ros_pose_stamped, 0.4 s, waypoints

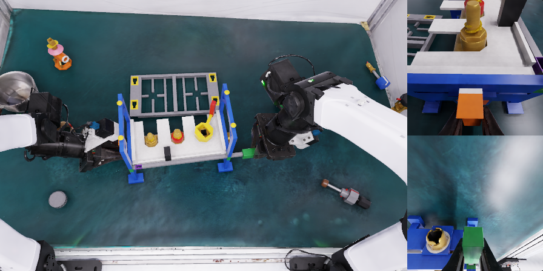R 263 -139 81, -4 27 -96, -99 -14 0, 19. L 279 183 42, 11 -84 -53, -99 -13 -1, 21. Camera -14 21 724, 44 -5 -90, -2 -100 5
right_pose: {position: {x: 0.2627, y: -0.1389, z: 0.0808}, orientation: {x: -0.747, y: 0.650, z: 0.104, w: 0.088}}
right_gripper: {position: 0.0188}
left_pose: {position: {x: 0.2794, y: 0.1834, z: 0.0422}, orientation: {x: 0.656, y: -0.578, z: 0.366, w: 0.318}}
left_gripper: {position: 0.0207}

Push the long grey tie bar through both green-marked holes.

right_pose: {position: {x: 0.2610, y: -0.1200, z: 0.0807}, orientation: {x: -0.748, y: 0.645, z: 0.117, w: 0.099}}
right_gripper: {position: 0.0000}
left_pose: {position: {x: 0.2793, y: 0.1837, z: 0.0422}, orientation: {x: 0.656, y: -0.578, z: 0.366, w: 0.318}}
left_gripper: {position: 0.0000}
